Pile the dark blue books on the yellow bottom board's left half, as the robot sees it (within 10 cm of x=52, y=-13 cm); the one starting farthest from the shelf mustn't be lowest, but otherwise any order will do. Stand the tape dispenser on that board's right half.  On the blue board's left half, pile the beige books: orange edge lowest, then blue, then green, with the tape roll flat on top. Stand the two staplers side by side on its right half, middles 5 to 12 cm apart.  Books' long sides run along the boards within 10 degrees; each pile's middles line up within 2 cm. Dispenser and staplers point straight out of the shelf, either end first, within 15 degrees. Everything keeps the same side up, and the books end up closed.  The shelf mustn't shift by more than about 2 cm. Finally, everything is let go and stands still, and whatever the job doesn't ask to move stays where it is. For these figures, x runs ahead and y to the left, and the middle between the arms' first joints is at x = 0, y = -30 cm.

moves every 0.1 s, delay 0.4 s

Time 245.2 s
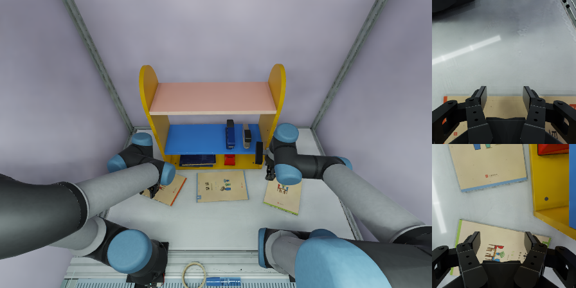C550 R552692365500599510514490598062 L411711348488594468408502539050

L426495533520513496500
L427493526519512499500
L434493519516511501500
L448494513512508501500
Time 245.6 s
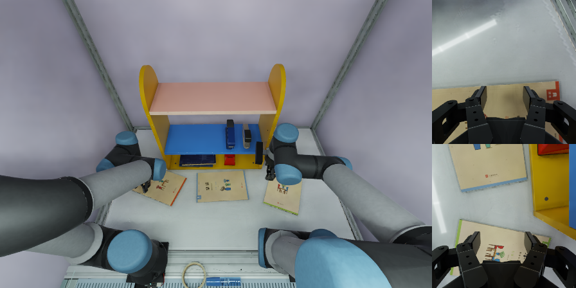C550 R552692365500599510514490598062 L399711357496598482412505547050

L464495507508506501500
L478497504505503501500
L488498501502502501500
L494499500
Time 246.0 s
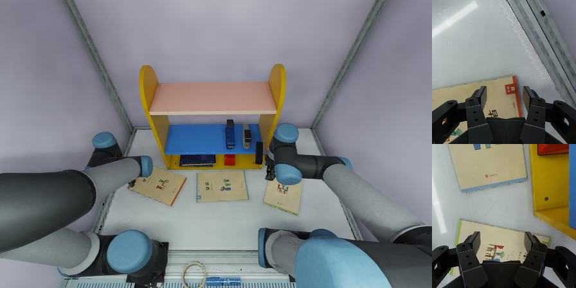C550 R552692365500599510514490598062 L383710363496600498417498556050

L497500500
hold
hold
hold
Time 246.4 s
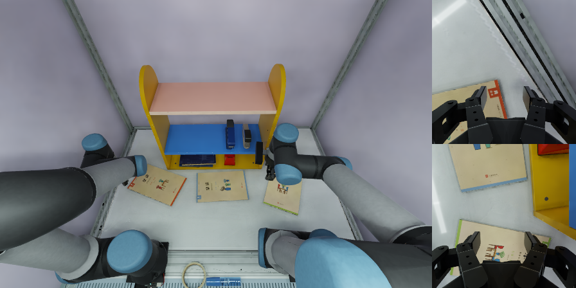C550 R552692365500599510514490598062 L378709364495600502419495558050

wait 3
L500506500500500500460
L500512500500500500460
L500518501500500500460
L500522500
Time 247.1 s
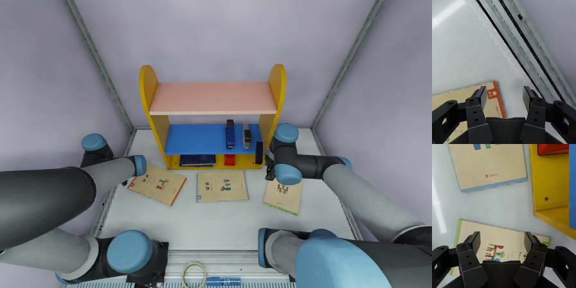C550 R552692365500599510514490598062 L378709364495600501419495558050

L500524500500500500463
L500522499500500500478
L500516498500500500490
L500511498500500500490
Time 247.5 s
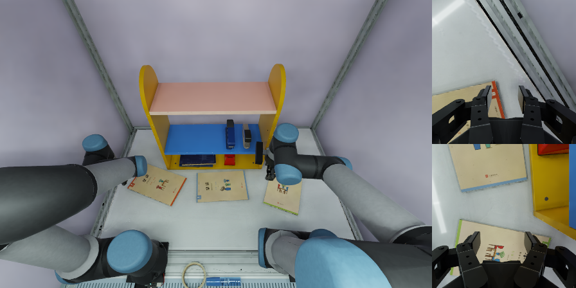C550 R552692365500599510514490598062 L377712365495600502419495558023

L500513497
L500516497
L500514497
L501514497
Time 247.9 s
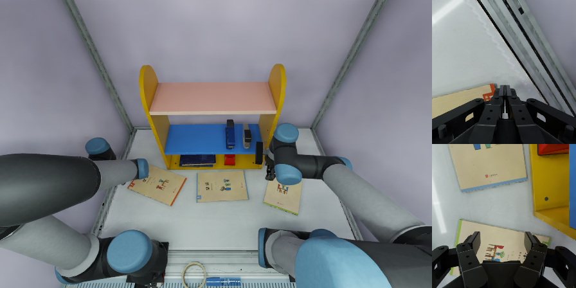C550 R552692365500599510514490598062 L377716365495600502419495558001

L501512497
L501511497
L501510497
L503508496
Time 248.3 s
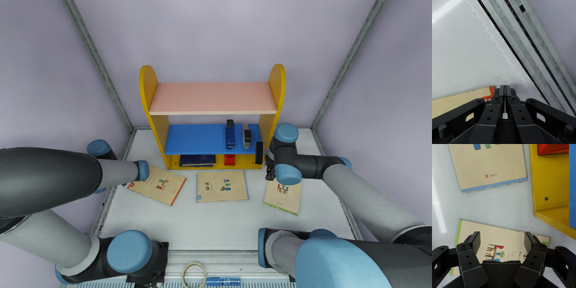C550 R552692365500599510514490598062 L377719365495600502419494558001

L506505495
L511504492499499499499
L515502488499497499499
L517502486500496500499
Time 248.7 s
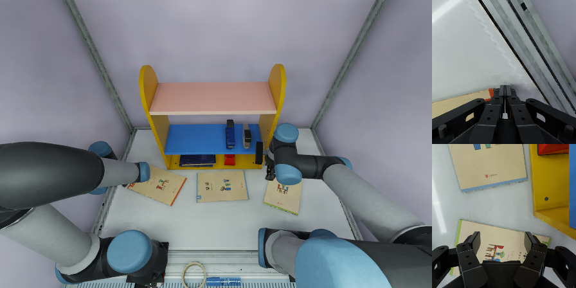C550 R552692365500599510514490598062 L377721365495600502419494558001

L519501484500495500499
L520501484500494500499
L521500484500493500499
L522500484500493500499
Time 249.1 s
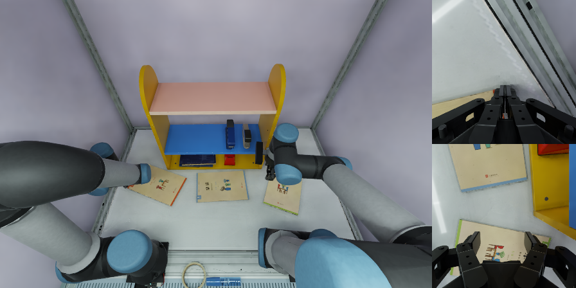C550 R552692365500599510514490598062 L380722363495600502418495557001

L522500485500492500499
L523500485500492500499
L523500486500492500499
L523500487500493500499
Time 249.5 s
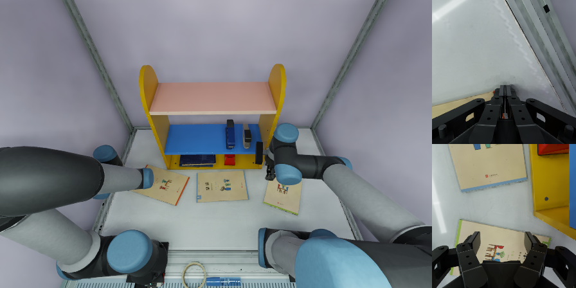C550 R552692365500599510514490598062 L384722360495600502415495553001

L523501487500493500499
L523501488500494500499
L523501489499494500499
L518501491499496500499
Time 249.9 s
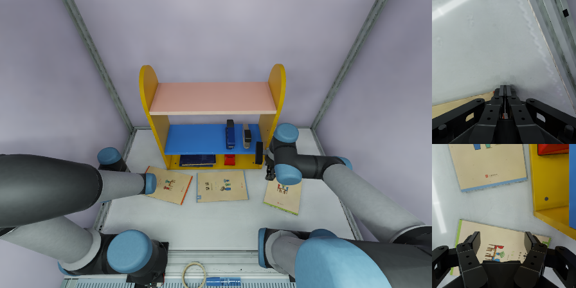C550 R552692365500599510514490598062 L389722357495600501412495547001

L511496494499497500499
L504491496
L498474497500499500540
L495457498500500500540
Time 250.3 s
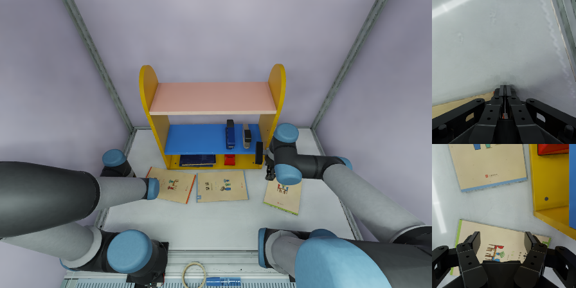C550 R552692365500599510514490598062 L395722355495600501410495542001

L495460499500500500540
L496469500500500500540
L498481500500500500536
L499490500501500499522
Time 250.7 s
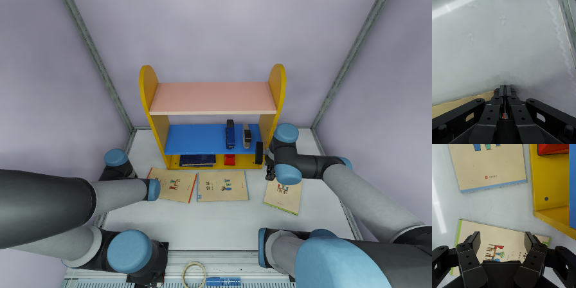C550 R552692365500599510514490598062 L395719354494600500409495541001

L499495500501500499509
L500497500501500500509
hold
hold
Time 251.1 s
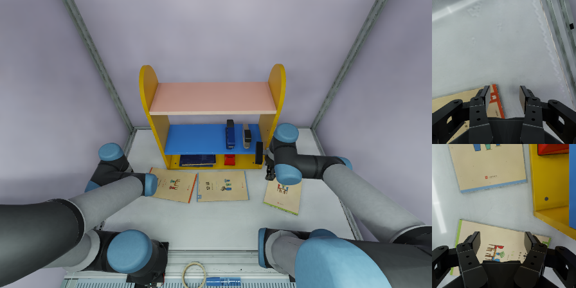C550 R552692365500599510514490598062 L394712354494600500409495541041

hold
hold
hold
hold
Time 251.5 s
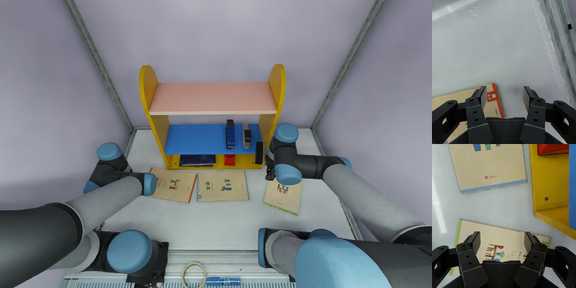C550 R552692365500599510514490598062 L394711354495600501409495541050

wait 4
L500499502
L501494509502503500500
L502486521504507500500
L504475536508512500500
L506463552511518501500
L509450567515523502500
L512437579518528503500
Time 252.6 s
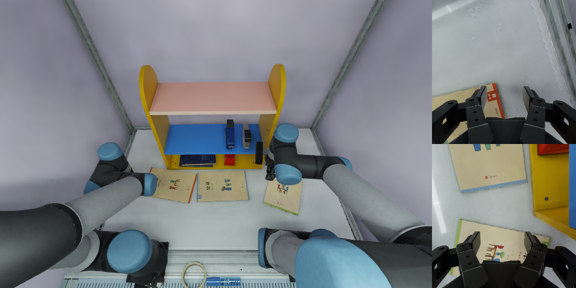C550 R552692365500599510514490598062 L395711355494600502409494542050

L514423589521532505500
L517409596524536507500
L514425575520528506500
L516414577521530508500
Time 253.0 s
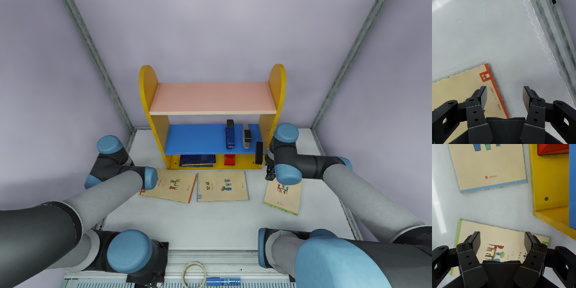C550 R552692365500599510514490598062 L396702367495599512417489555050

L518402579523532510500
L515419562519526508500
L518403567522529511500
L520388569525531514500
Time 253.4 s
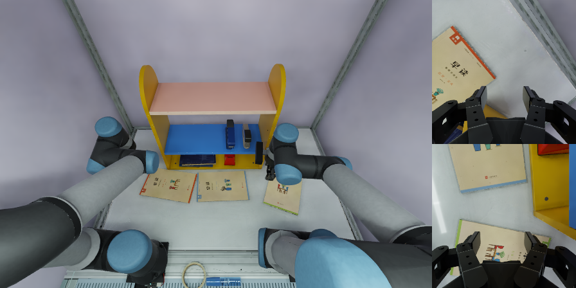C550 R552692365500599510514490598062 L400684387496595530435475571050

L517407555521525512500
L519390557524528515500
L521376555526529518500
L517398543522523515500
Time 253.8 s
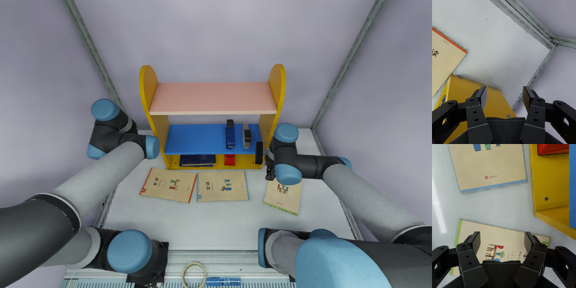C550 R552692365500599510514490598062 L404663404498589546456458579050

L519382542525525518500
L520370538527526521500
L516393529522521517500
L517380526524522520500
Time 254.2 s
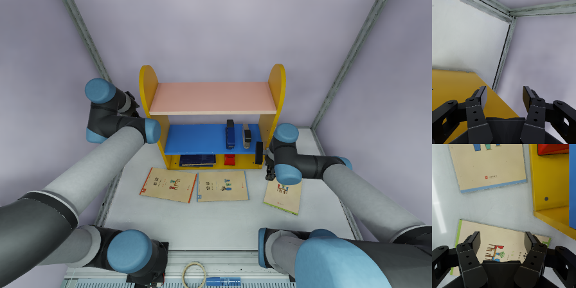C550 R552692365500599510514490598062 L409638418500578563481438576050

L517372520526521522500
L513396514521516518500
L514386510523516520500
L513382505524516521500
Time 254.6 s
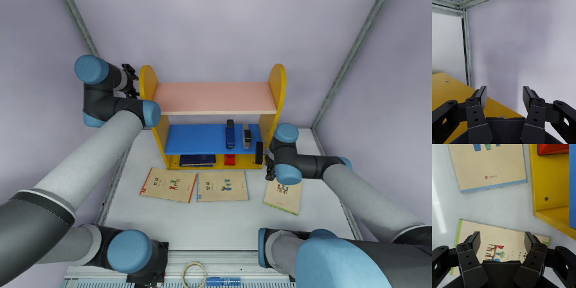C550 R552692365500599510514490598062 L413612426503564576505424564050

L513374500526515523500
L510399498521512518500
L509400494521510519500
L507406490520509518500
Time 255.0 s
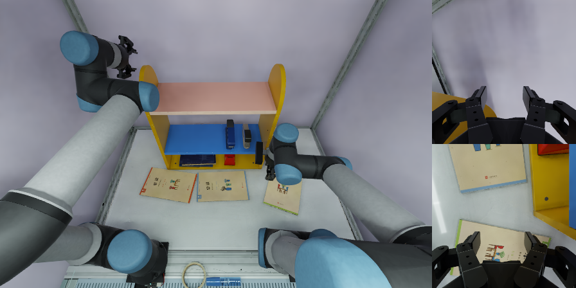C550 R552692365500599510514490598062 L417586430506550586527416547050

L506408488520508518500
L505414486518507516500
L503427486516506514500
L502444488512504510500
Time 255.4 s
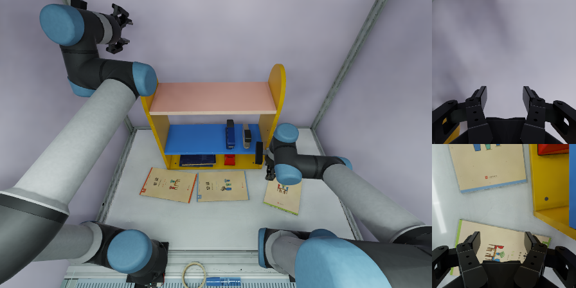C550 R552692365500599510514490598062 L419561430508535593545415528050

L501462491508502506500
L500475493505501504500
L500484495503501502500
L499489496
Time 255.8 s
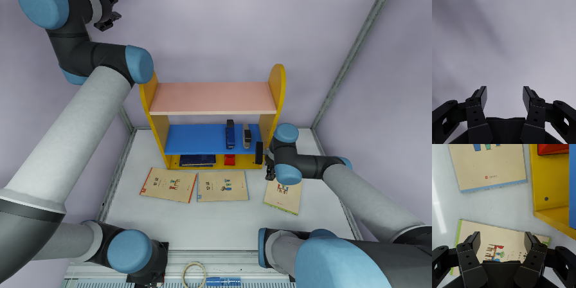C550 R552692365500599510514490598062 L420543428510523597557419514050

L499492496
L499493497
L499495497
L499496498
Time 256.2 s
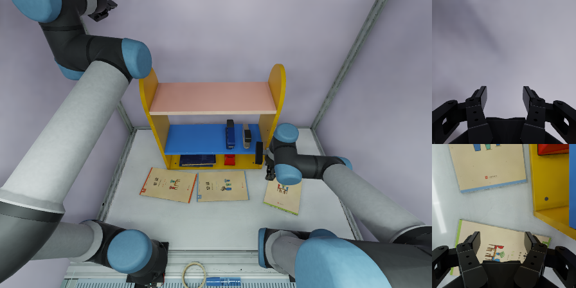C550 R552692365500599510514490598062 L421539427510520597559420510050

L499498498
hold
hold
hold
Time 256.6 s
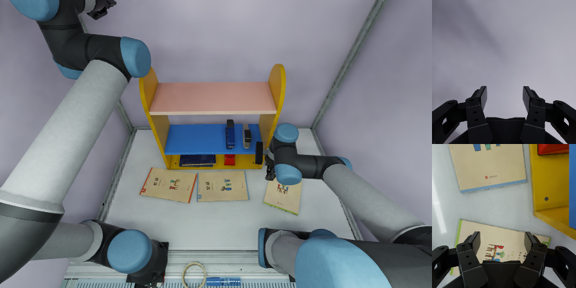C550 R552692365500599510514490598062 L421537426511519598559420509050

hold
L500502501
L500502501
L500502501
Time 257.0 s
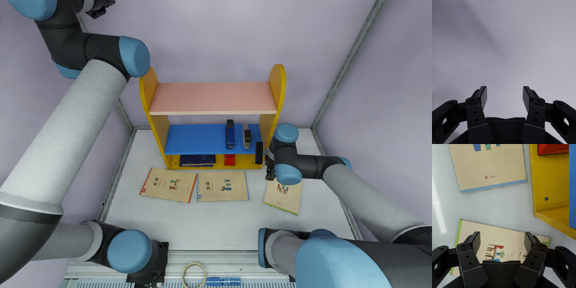C550 R552692365500599510514490598062 L420537426511519598559420509050

L500502501
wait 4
L505507502499501502500
L517523504495504508500
L534548506490509517500
L554577506485515527500
L571605502481522537500
L560588499484520531500
L568604492482525537500
L573615482481530541500
L559593483485525533500
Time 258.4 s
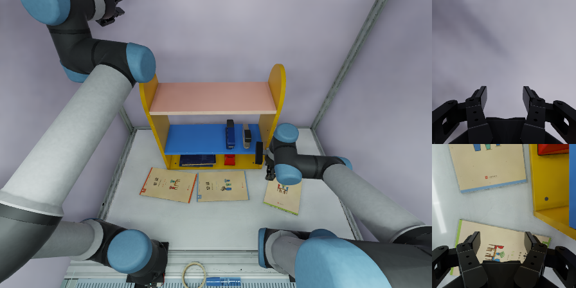C550 R552692365500599510514490598062 L429550428515530594572431511050

L562604474484530537500
L560606467485532538500
L558608461485535539500
L551600460486533536500
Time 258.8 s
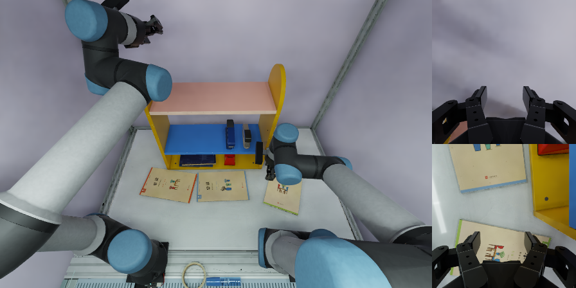C550 R552692365500599510514490598062 L446576426521549584591458502050

L538579466489527528500
L525552475493519519500
L514530484496511511500
L507515491498506506500
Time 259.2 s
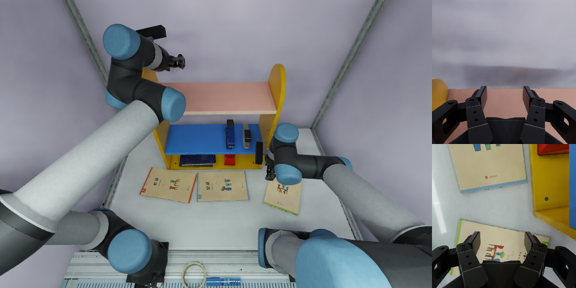C550 R552692365500599510514490598062 L460601419524566571597486481050

L503506495499503503500
L502502497
L501500498
hold
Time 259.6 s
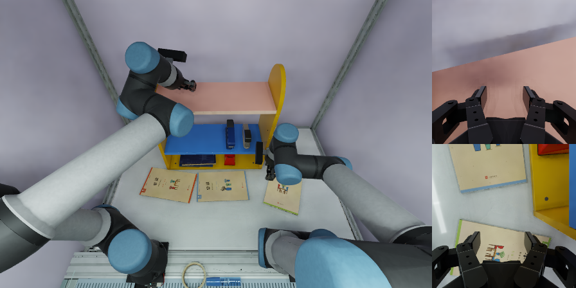C550 R552692365500599510514490598062 L465614413523574563594499467050

hold
hold
L500501500
L500503501
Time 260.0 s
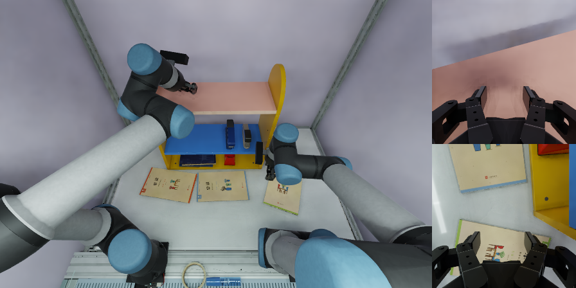C550 R552692365500599510514490598062 L466615412523575562594500466050

L500505501
L500506501
L500507501
L500507501
L500507501
L500506501
L500506501
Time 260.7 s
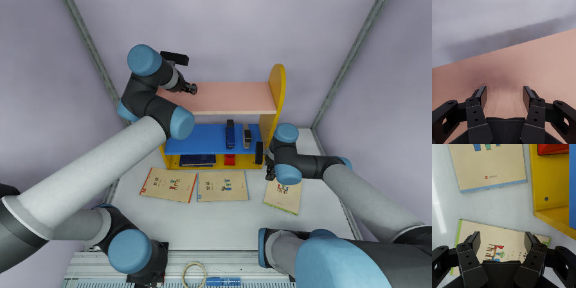C550 R552692365500599510514490598062 L466615412523575562594500465050

L500505501
L500505501
L500505501
L500506501
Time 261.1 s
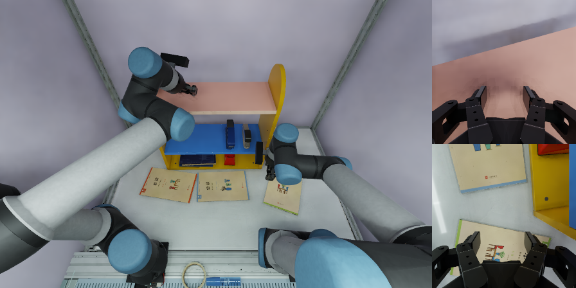C550 R552692365500599510514490598062 L466617412523575563594500465050

L500506501
L500506501
L500506501
L500507501
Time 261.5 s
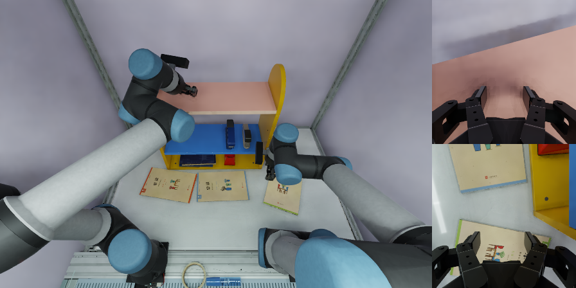C550 R552692365500599510514490598062 L466618412523575563594500465050

L500507501
L500507501
L500507501
L500507501
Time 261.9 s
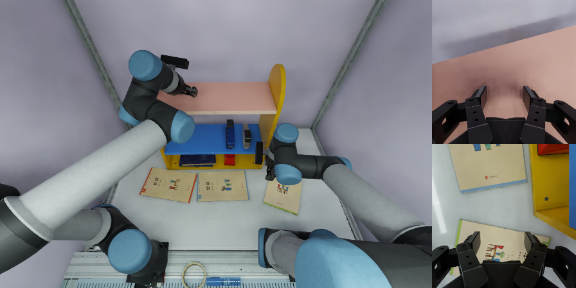C550 R552692365500599510514490598062 L466618412523574563594500466050

L500507501
L500507501
L500507501
L500507501
